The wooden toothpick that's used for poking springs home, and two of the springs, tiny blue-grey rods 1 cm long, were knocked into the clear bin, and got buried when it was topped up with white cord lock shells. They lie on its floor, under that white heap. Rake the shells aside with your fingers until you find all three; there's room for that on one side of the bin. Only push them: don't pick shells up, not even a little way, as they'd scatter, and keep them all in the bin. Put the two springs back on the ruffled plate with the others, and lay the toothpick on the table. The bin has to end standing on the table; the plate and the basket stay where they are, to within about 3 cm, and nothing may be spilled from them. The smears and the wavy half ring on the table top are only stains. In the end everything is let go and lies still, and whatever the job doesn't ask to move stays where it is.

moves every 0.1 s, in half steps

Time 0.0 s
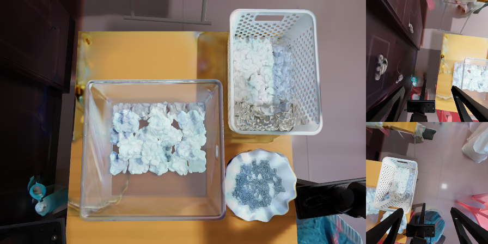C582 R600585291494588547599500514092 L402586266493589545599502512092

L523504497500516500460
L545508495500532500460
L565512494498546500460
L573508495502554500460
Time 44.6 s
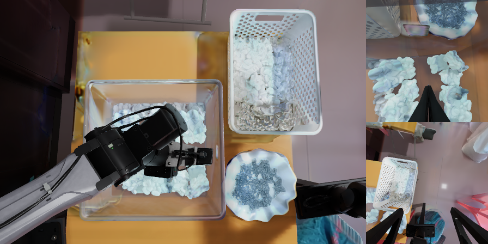C582 R600585291494588547599500514092 L498644246544589491491495401001

L494342503508486481500
L513332495509482479500
L516354498511484479500
L534340488511480475500
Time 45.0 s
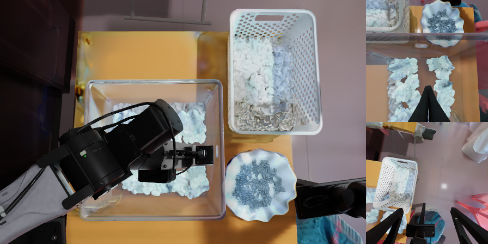C582 R600585291494588547599500514092 L499630246547588494498494400001

L550372474511482477500
L573390462513482477500
L583406462513482477500
L565422482513482479500
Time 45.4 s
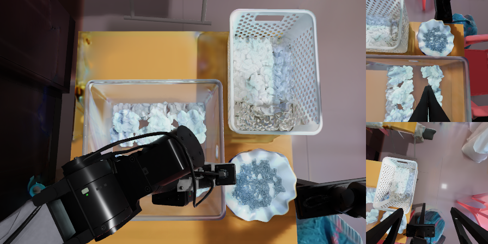C582 R600585291494588547599500514092 L507621238551586497502495400001

L572436491513482479500
L580452491510480481500
L596456485513480479500
L584450486513486477500
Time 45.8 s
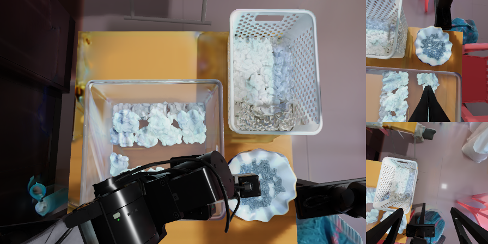C582 R600585291494588547599500514092 L516622233550587500507495400001

L588442486513484473500
L596434491514482469500
L612432487514482467500
L596436489514486467500
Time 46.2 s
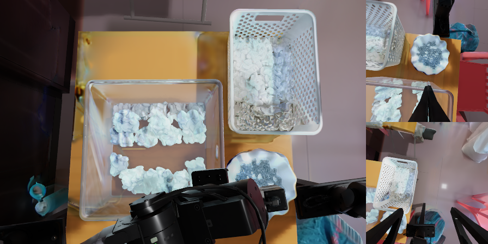C582 R600585291494588547599500514092 L526623228551586503511496401001

L594438487514484469500
L596438489512482467500
L613436485512480465500
L592440485512484469500
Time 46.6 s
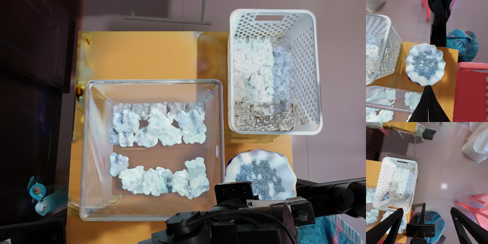C582 R600585291494588547599500514092 L537624223554584506515497401001

L582460488509486477500
L573480493508486483500
L573498495507486489500
L551494494507488493500
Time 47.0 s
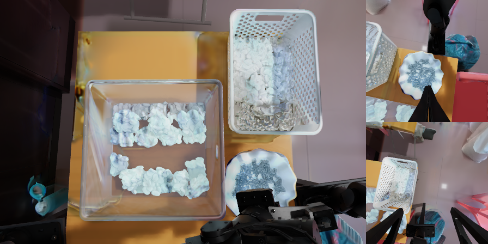C582 R600585291494588547599500514092 L548629221555583509518498402001

L531508496504490498500
L518514502504492502500
L519524506503492504500
L519514506504494500500
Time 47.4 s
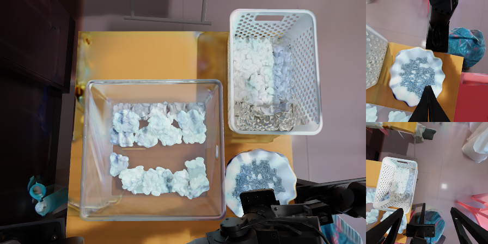C582 R600585291494588547599500514092 L549640219548588508520498402001

L514524502504494502500
L512520499502494502500
L520510498502494496500
L525508497503496494500
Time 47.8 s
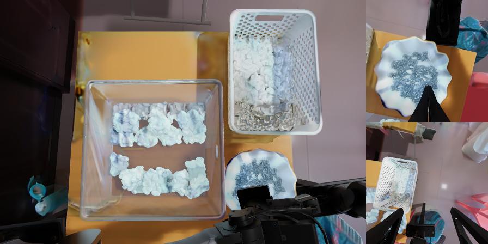C582 R600585291494588547599500514092 L548650219540591507521498402001

L525502497503496492500
L531494496503498488500
L531488496504498486500
L531480496504498484500
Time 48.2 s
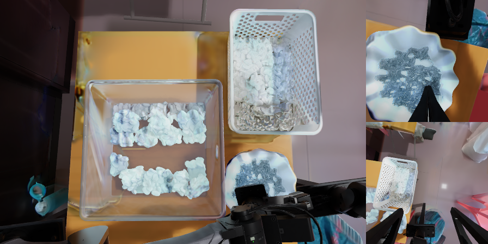C582 R600585291494588547599500514092 L548656219537593506522498402001

L532470498506498483500
L530474502506498485500
L530476504508498485500
L529480508508498485500
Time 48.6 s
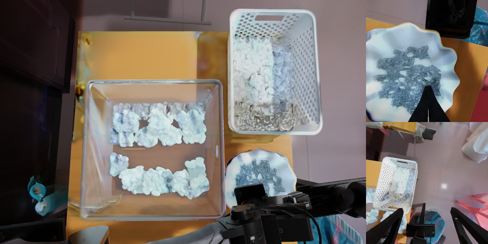C582 R600585291494588547599500514092 L547657219536593506522498402001

L527482509508498485500
L527486509508498485500
L529478510508498483500
L527472511508498485500
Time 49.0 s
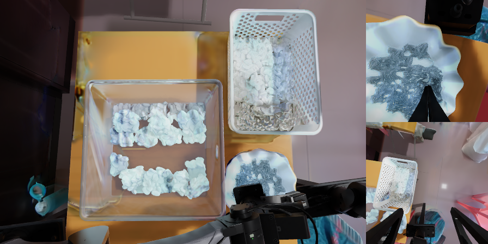C582 R600585291494588547599500514092 L547660218535593505521498402001

L529466512508498483500
L527464511508498485500
L527464509510498485500
L527464509508498485500
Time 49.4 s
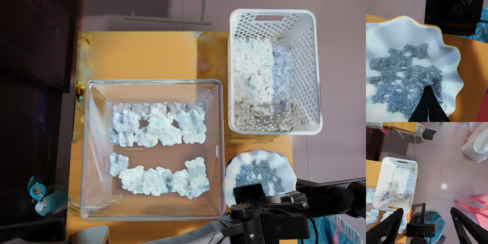C582 R600585291494588547599500514092 L547660219535593506522498402001

L527466511508498485500
L525466509508498485500
L519468506506498487500
L514472502503500490500
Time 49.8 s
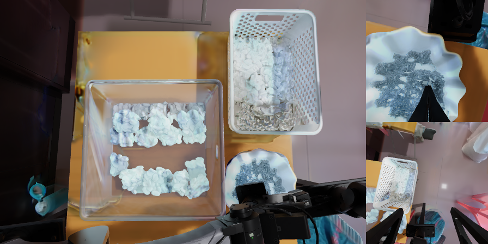C582 R600585291494588547599500514092 L550660220539592509522500403001

L508470499501500494500
L506470497
L506470497
L504472497
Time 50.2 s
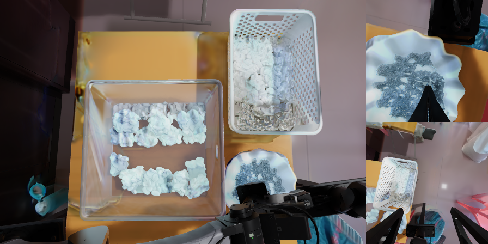C582 R600585291494588547599500514092 L550659220540591509522500403001

L502476498
L498484498
L496494498
L492504497
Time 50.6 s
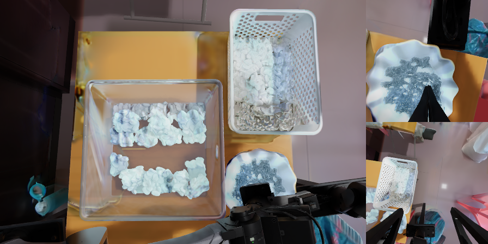C582 R600585291494588547599500514092 L552655220543590510522500403001

L490510497
L492510497
L496508498
L498508498
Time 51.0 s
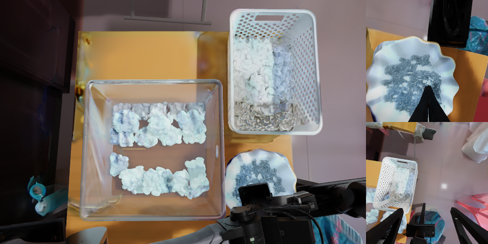C582 R600585291494588547599500514092 L551655220541591509522500403001

L498506498
L500506500
L500506500
L500506500500500500514
L500506500500500500514
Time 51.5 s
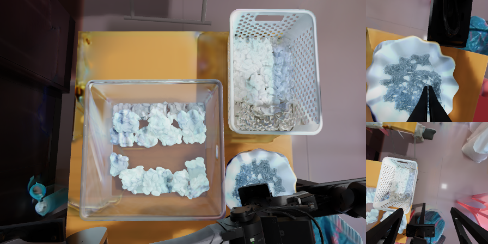C582 R600585291494588547599500514092 L551655220541591509522500403009

L500506500500500500510
L500506500
L500506500
L500504500
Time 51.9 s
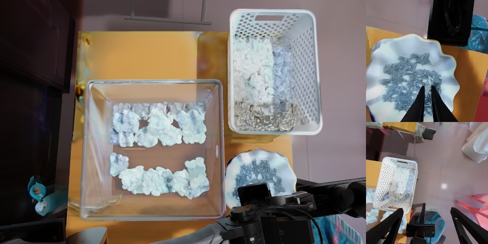C582 R600585291494588547599500514092 L550656220540591509522500403014

hold
L506496501
L508444501503500490500
L508398501504500486500
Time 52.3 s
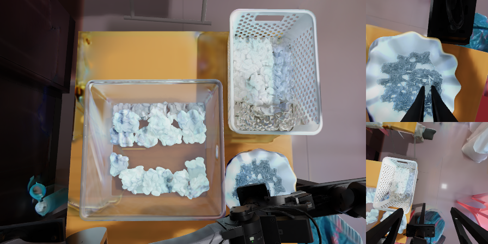C582 R600585291494588547599500514092 L550656220541591509522500403014

L506364501505500478500
L502346502505500474500
L492340503507500473500
L491348505508500469500
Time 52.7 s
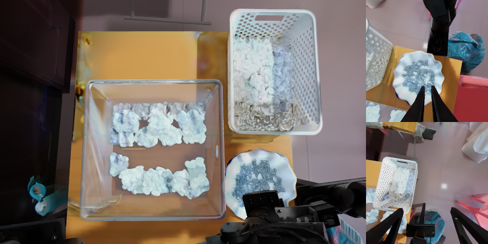C582 R600585291494588547599500514092 L550631220553584511522499403014

L468376518507502477500
L444394531506504483500
L430432542505508495500
L427460552504510502500
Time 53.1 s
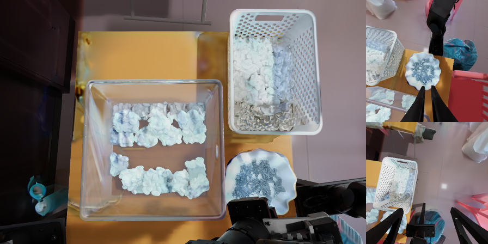C582 R600585291494588547599500514092 L540614222559580512522499402014

L427484556503512508500
L445506538501512510500
L438514529498514514500
L428512526498514516500
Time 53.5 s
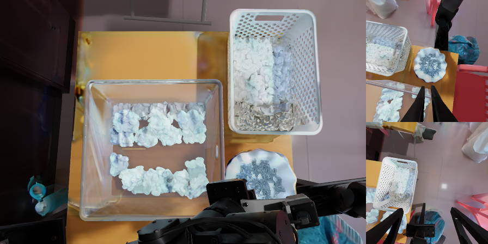C582 R600585291494588547599500514092 L531612228557582511519500402014

L412510532498514520500
L426506529498512518500
L424506529498514518500
L417516524495516522500
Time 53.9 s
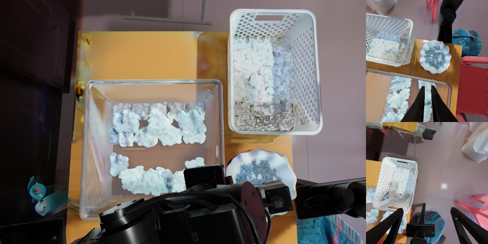C582 R600585291494588547599500514092 L521611234553584510516502401014

L400522526493516525500
L417518522493512521500
L417518520493514521500
L413524518493516521500
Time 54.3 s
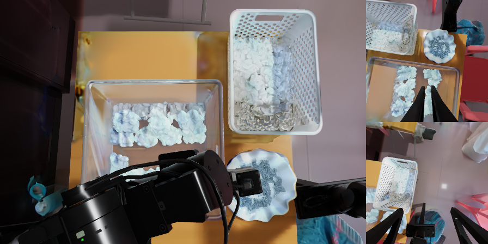C582 R600585291494588547599500514092 L510611239547588508513502401014

L401532522493516525500
L415528518493514521500
L420534512493514521500
L418544508493516521500
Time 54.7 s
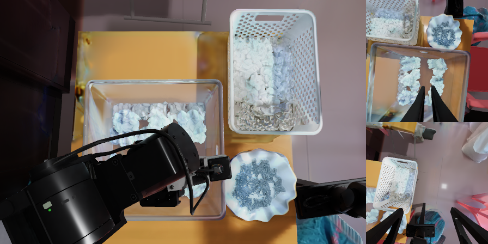C582 R600585291494588547599500514092 L499614243541591506510502400014

L408556511491514523500
L424544511492512519500
L433548508492512519500
L435556504494514517500
